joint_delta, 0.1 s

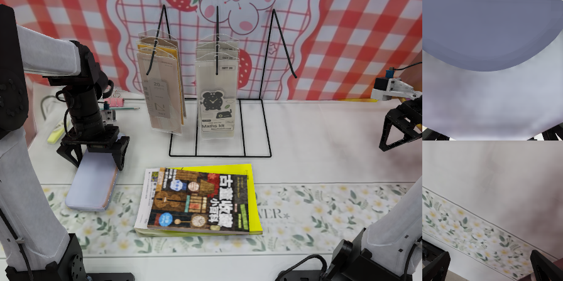R joints -37 112 94 -84 -6 -63, 265 -408 112, -11 21 -97, 42 -88 -24, 94. L joints 3 111 70 -66 -1 6, 269 248 23, -29 1 -96, -6 -100 1, 94. Camera -81 0 551, 62 -2 -78, -2 -100 1

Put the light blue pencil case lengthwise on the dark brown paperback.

R500500500500500500501 L502493488512496499501
